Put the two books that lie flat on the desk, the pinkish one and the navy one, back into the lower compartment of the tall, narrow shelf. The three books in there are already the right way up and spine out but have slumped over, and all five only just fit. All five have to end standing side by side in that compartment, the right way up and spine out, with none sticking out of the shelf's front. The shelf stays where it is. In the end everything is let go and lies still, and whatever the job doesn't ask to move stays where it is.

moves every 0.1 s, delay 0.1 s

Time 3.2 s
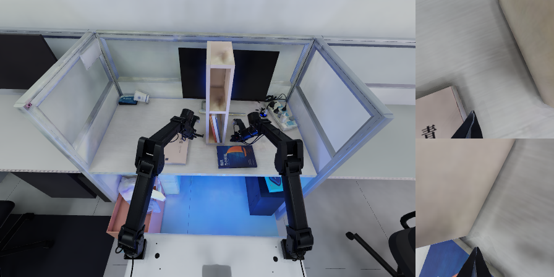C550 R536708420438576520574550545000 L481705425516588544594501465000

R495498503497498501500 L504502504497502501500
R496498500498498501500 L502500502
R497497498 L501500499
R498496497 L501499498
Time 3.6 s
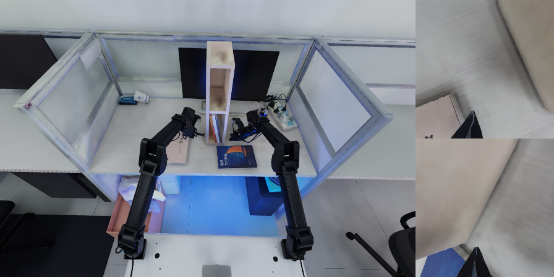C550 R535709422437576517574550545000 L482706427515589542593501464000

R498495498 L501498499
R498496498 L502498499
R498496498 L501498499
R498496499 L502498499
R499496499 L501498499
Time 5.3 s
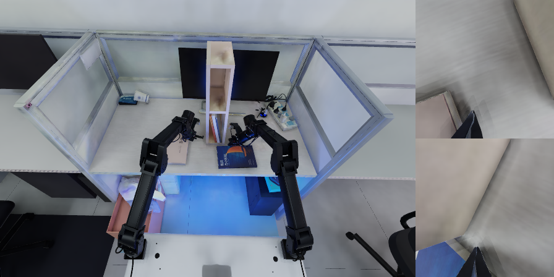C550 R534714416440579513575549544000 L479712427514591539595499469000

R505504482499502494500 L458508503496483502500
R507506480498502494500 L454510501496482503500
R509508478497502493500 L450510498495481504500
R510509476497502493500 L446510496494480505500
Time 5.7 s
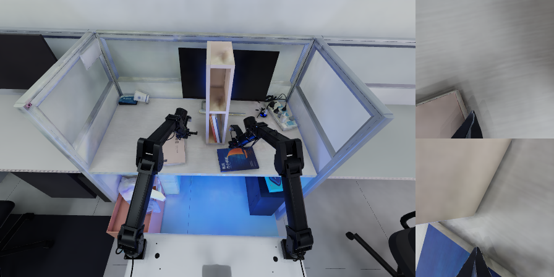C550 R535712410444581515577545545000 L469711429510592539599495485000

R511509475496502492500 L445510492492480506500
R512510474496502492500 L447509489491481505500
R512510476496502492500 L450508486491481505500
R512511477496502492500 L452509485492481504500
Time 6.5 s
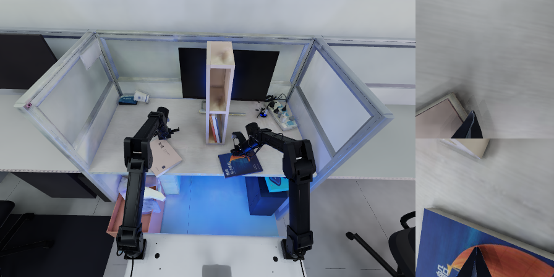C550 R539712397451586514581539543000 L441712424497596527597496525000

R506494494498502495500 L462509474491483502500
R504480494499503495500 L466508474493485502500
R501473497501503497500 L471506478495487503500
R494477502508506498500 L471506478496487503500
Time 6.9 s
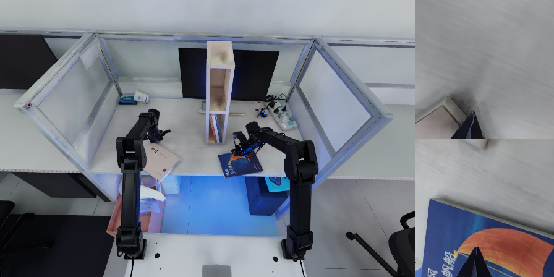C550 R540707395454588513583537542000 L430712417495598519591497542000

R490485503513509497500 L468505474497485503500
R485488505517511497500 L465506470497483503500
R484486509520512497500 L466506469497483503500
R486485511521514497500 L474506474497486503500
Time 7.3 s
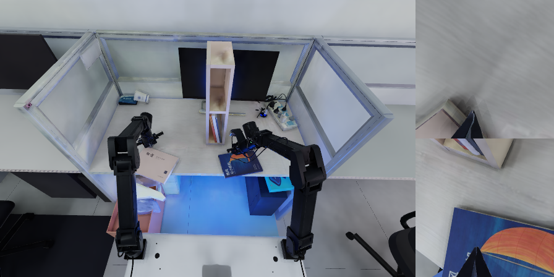C550 R535700394457585531587529540000 L422712409492598518583497556000

R486484511521514498500 L480506477497488503500
R486485511521514498500 L484506478496490503500
R487485511521514498500 L484506476496490503500
R487485511521514498514 L487505481496493502500
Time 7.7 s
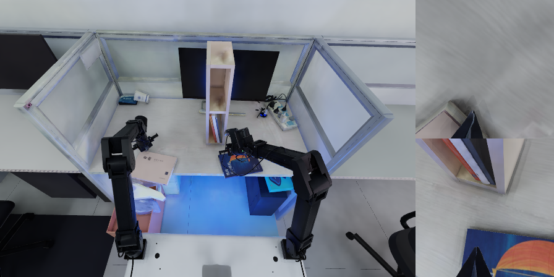C550 R528695395465576555592517535000 L418712403490598517575496566000

R488485511521514499511 L490504487496496502500
R490486510519513499528 L493490490496497502500
R492488509518513499520 L494475489496497502500
R494491508515511499512 L494467490497497501500
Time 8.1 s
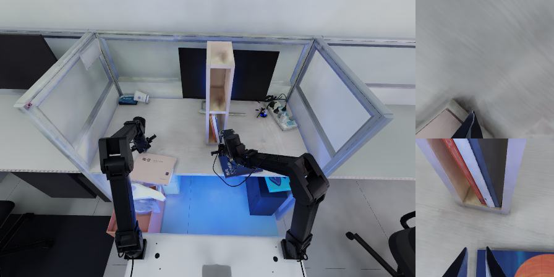C550 R521690397474561575596508527024 L416710400489598515573498568000

R492494507516512499521 L498476482504494497514
R491493507518513499519 L501488471508491494511
R488492506521514499531 L504495467512489491519
R489491506521515499521 L505495471515489490511
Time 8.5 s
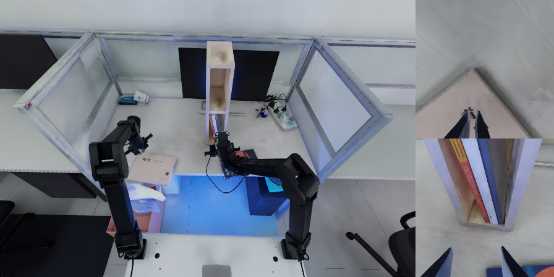C550 R516687398483544588598503517052 L417701391493598519568490573013

R490490505521515499531 L505496471516488489518
R489488505521515499521 L505496471516488489512
R496490504515511500512 L505496471515488489518
R503494503508507500500 L505495471515488489512
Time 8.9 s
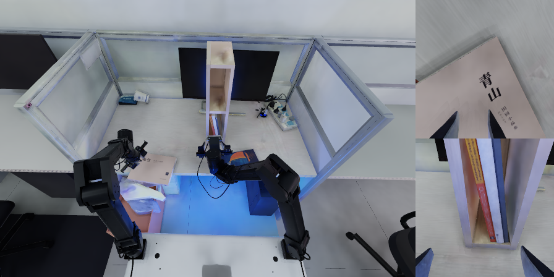C550 R509685399496523597600498505086 L419700377502593537554468578034

R507497503503504500500 L505496472515488489518
R507500502501504500500 L505496472515489489512
R505502502501504500500 L505499474515489488514
R505502501501503500500 L504501477515489489508
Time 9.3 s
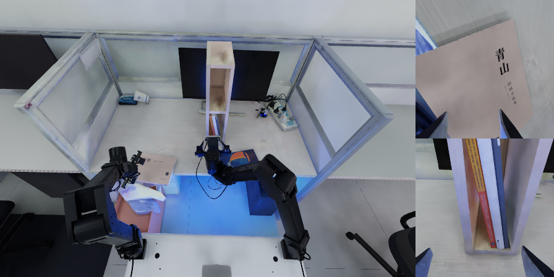C550 R509683399498519598600498503087 L422698364508584554537447576055

R504501501 L502501487510492492505
R503500501 L501502491509493493500
R502501500 L501505491510493493500
L502507488509493492500
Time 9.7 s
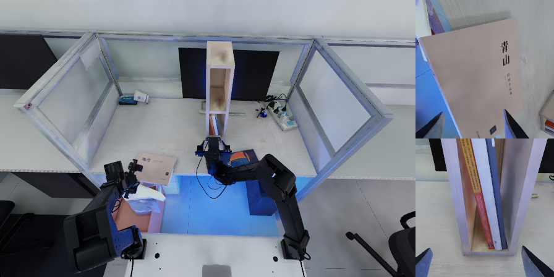C550 R510683400500518598600498501087 L423699357510574566524434571061

L500503495506495495500
L500501498506496496500
L500503497505496496500
L500504495505496496500
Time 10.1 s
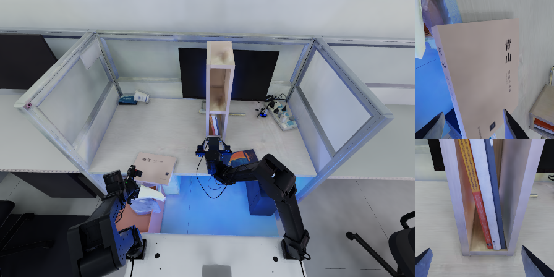C550 R510683400500518598600498500087 L424701354510568572515427567062

L499503496505496496500
L499503496505496496500
L500503496505496496500
L500502497504497497500
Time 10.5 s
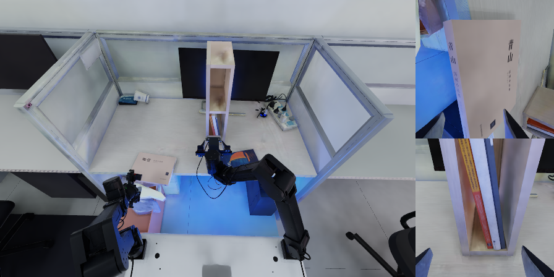C550 R510683400500518598600498500087 L424702352510564577509423563062

L499501500502498498500
hold
hold
hold
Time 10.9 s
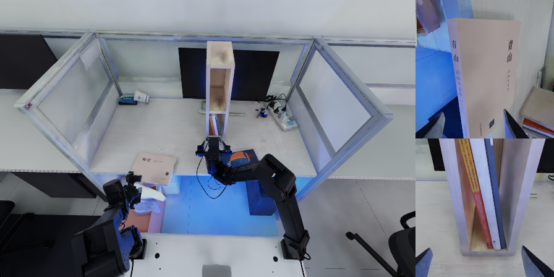C550 R510683400500518598600498500087 L424702351509561578507421561062

hold
hold
hold
hold
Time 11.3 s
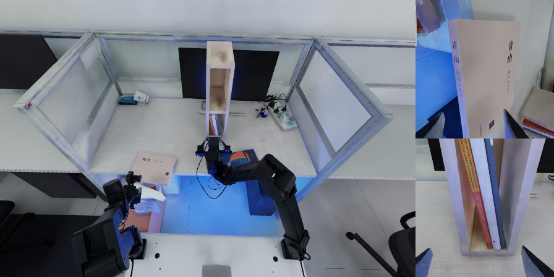C550 R510683400500518598600498500087 L424703351509561578506421561062

hold
R501502515504500500500 L505508508502502500500
R501504529509501500500 L511516517504503500500
R502504538512500500500 L512518522506504500500
R500500538513499501500 L508514525507502501500
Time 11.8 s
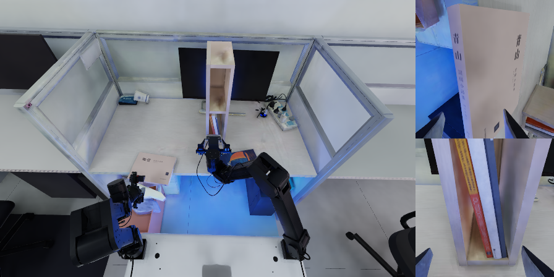C550 R511686406502512599600497499087 L427708354513561578506421561062

R497496533510498501500 L505510524506501502500
R496496528507499501500 L502508524504499502500
R495496524503499500500 L500507521503499502500
R494497522 L500508518
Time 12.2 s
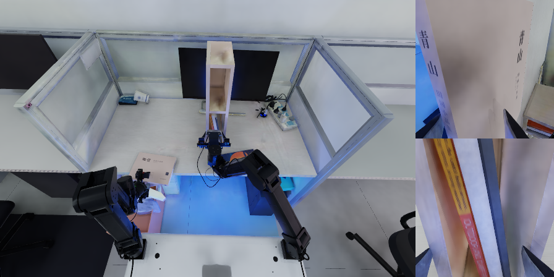C550 R511687418502501600600499498087 L430713363515557581508418557062

R497498515500499500485 L500505510501499501485
R497500506500499500485 L499502504501499501485
R495501501500499500474 L499491502500499501479
R496501500499500500481 L500481504500499501487
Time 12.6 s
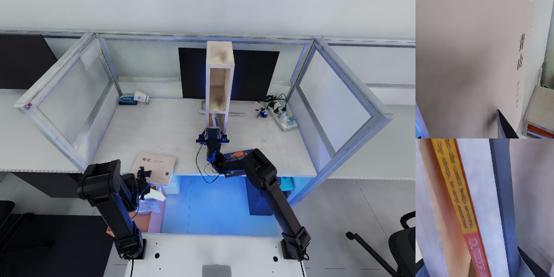C550 R509686423500500600600498500074 L430714367515556582509417555046

R495501500499500500469 L500476505499499501480
R495501500499501501476 L501477505498499500485
R499501500500502501504 L501477505498499500478
R501501501 L501480503497499500483
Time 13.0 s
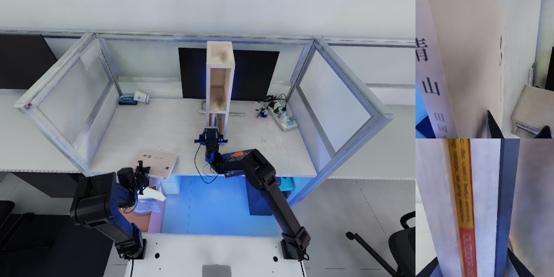C550 R507686423500500600600499500055 L430704370514554583509416553027

R502507510500500500513 L501481501497499500476
R502511518500499500510 L501482501496500500479
R503513521500499500505 L501472506503502503479
R501512520 L501463509509504506480
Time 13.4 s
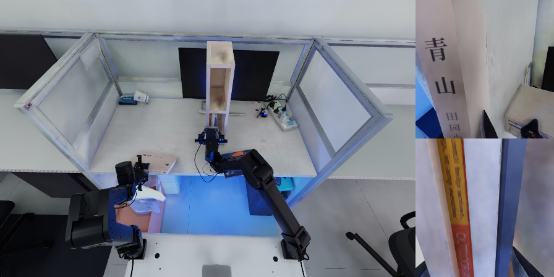C550 R508689427502500600600499498067 L431696370514557581509418556020

R498509516 L501460510512505508490
R497505509499499499487 L506463513514505509490
R496501504499499499487 L512470512514505510490
R496498502500499500477 L515477510512504510490
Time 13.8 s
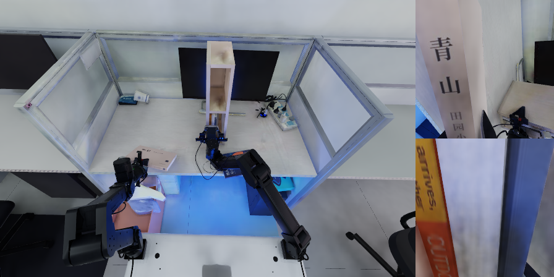C550 R508693431501501600600498499061 L432688372514552584518415549020

R496498501500500500481 L514479510512502510490
R497498501500500500485 L513479511513501510490
R500498501500501500488 L513479511513501510490
R501498501500501500504 L513478511514502510490
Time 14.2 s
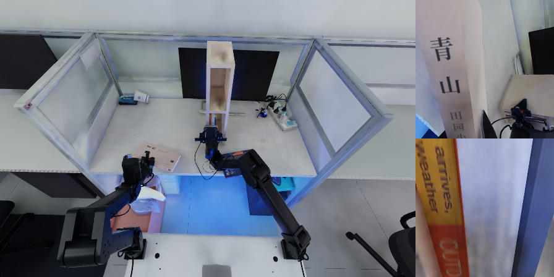C550 R507693431500501600600498500053 L439687373512548587529414543020

R501498501 L513478510513502510490
R501498501500500500517 L514478510513501510490
R501500500500499500515 L514478510513501509490
R500499485500499500508 L513478510514501509490
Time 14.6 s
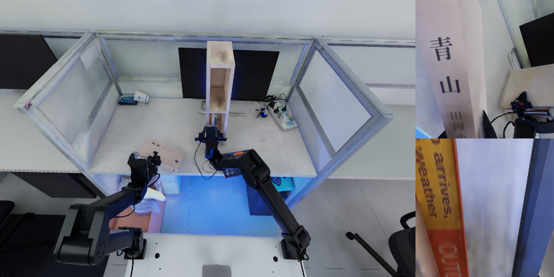C550 R508693432501501600600498499065 L445685374511543590540416535020

R500499471 L513478510514501509490
R499493463 L514477510514501509490
R496488461503499502500 L514476510514501509490
R500490463502500502500 L513476509514500508490
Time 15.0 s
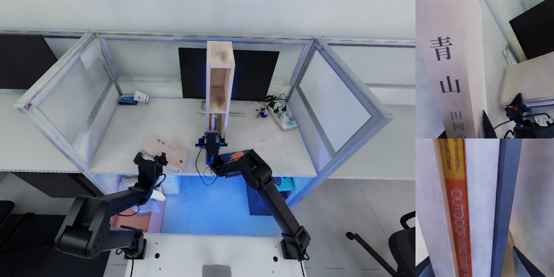C550 R508694421500503600600496500070 L451684375511537592551418527020

R503492465 L513476509514500508490
R512495474495500502500 L514476509514500508490
R520497481490498502500 L514476509514500508490
R529501491485497502507 L515476509514500508490
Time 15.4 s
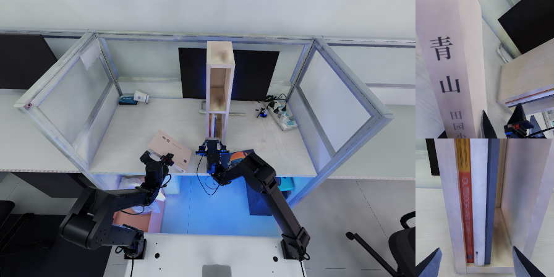C550 R511693409500506600600496500070 L457683376510532594561423519020

R534507496481497501507 L516475509514499509490
R536511497479496500509 L518475508514499509490
R535511495478496501505 L518476508514499510490
R533512495478496501507 L518478508513499510490
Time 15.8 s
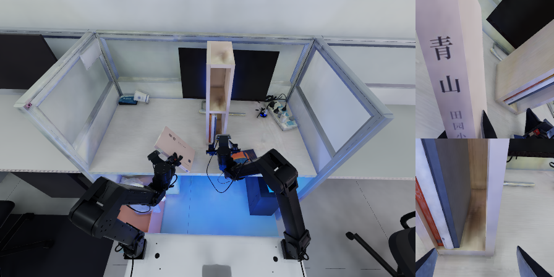C550 R524694408498529596600497504079 L464682377509526596572431512020

R532513494478496500505 L519478507513499511490
R528514494477495500506 L521479506513499511490
R525514494477495500500 L521481506512498512490
R520512496477496499500 L522482506512498512490
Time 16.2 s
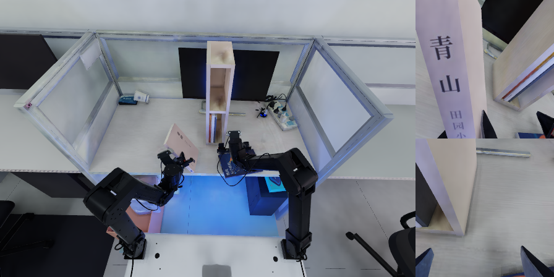C550 R537698407494553584600498508086 L473682378508520598583444505020

R516511497478496499500 L522483505512498513490
R511512498477496498500 L523484504511498513490
R507513498477496498500 L524484504511497514490
R506516497476495497500 L524485504511497514490
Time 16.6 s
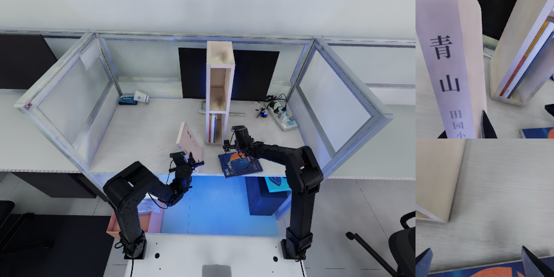C550 R542700409493573568599499512087 L482682379506515599593463500020

R507517495476495497500 L523486503511497514490
R507515495477496497500 L521486503510497512490
R505513495480497497500 L518486502509497510490
R504511494483497498500 L515486502508498507490
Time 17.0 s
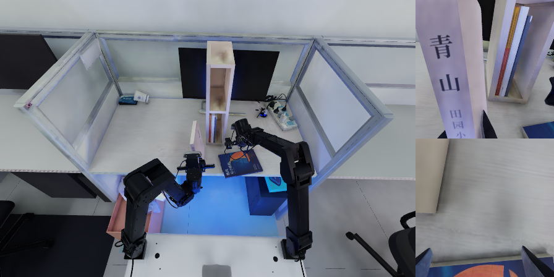C550 R545704410494589546599499516087 L492683380504509600599483498020

R502508493489498499500 L507486502506498503490
R502506494491498499500 L506487501506498502490
R501505497492499499500 L506487501506498501490
R502505497492499500500 L508488501505498501490
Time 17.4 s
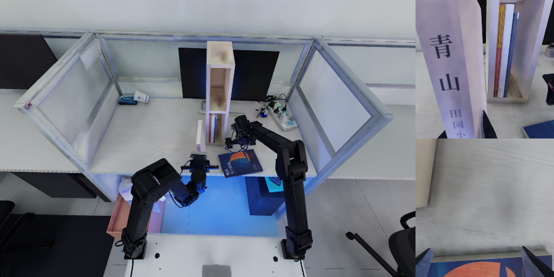C550 R546706410495594534598499518087 L495683380503506600600493498020

R502506496491499500500 L508487501505499501490
R502505496491498500500 L508487501505498501490
R502505496492498499500 L507488501505498502490
R502504495493499499500 L505488500505499500490
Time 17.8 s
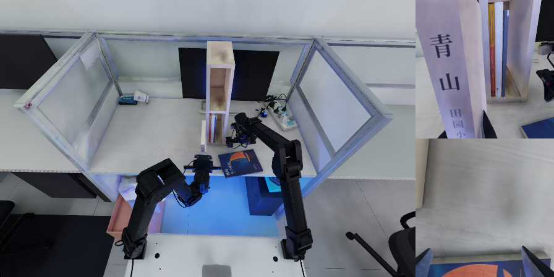C550 R547707411495596527598499519087 L499683381502505600600500498020

R501503495495499500500 L502487500505499498490
R500502495497500500500 L501487500505499496490
R499502496 L500487501504499496490
R499502497 L500487501504499496490
